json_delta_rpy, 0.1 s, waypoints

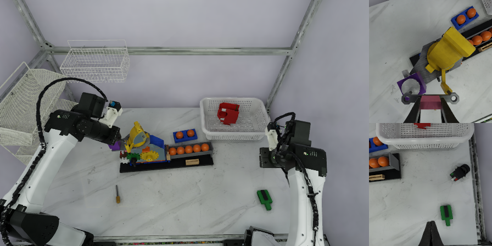R 247 -347 268, 51 0 -86, -1 -100 -1, 0. L 336 204 278, 45 -19 -88, -36 -93 2, 23. Camera -120 -41 891, 65 -2 -76, -2 -100 1

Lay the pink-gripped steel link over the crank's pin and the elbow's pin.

{"right": {"position": {"x": 0.3, "y": -0.5, "z": 0.2}, "rotation": {"roll": -0.2, "pitch": 0.0, "yaw": 0.1}}, "left": {"position": {"x": -0.6, "y": -0.6, "z": -1.0}, "rotation": {"roll": -0.5, "pitch": -0.9, "yaw": -0.6}, "grip": 0.00}}
